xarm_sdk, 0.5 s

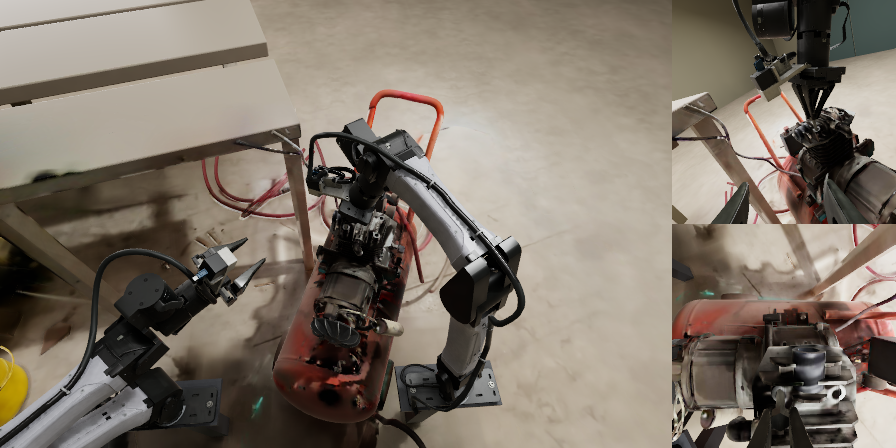R 319 -97 692, 15 29 -94, 93 -36 3, 10. L 206 93 756, 64 -77 0, -72 -61 -33, 46. Camera -150 -43 1363, 56 -4 -83, -6 -100 0
right.set_servo_cartesian([319.0, -97.1, 692.3, 178.0, -19.2, 69.3])
right.set_gripper_position(95)
left.set_servo_cartesian([205.6, 93.0, 755.9, -89.2, -70.5, -140.9])
left.set_gripper_position(425)

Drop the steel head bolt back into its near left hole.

right.set_servo_cartesian([319.4, -96.9, 691.0, 178.1, -19.0, 69.2])
right.set_gripper_position(211)
left.set_gripper_position(429)
